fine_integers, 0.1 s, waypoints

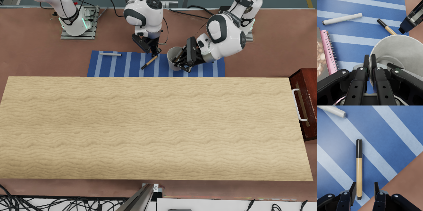R 216 -31 61, 5 -10 -99, -72 -70 3, 36. L 343 113 147, -10 -71 -69, -99 0 14, 7. Camera 880 27 1034, -32 -1 -95, -1 100 -1
21623,-3122,6085,28275,-11923,1214,3553,34270,11276,14707,17594,-16633,5986,661

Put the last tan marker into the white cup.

22317,-1743,4976,28497,-12081,1339,3622,34229,11247,14711,17549,-16654,5993,24
